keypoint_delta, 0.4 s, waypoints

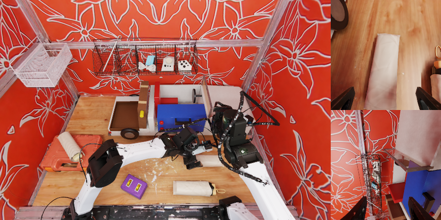R 207 544 459, -1 28 96, 2 96 -27, 61. L 153 788 368, 66 75 9, 9 3 -100, 87. Camera 874, -1 76 65, 100 1 0

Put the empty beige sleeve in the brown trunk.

R500500500499496501500505499 L517501516468502458500525458
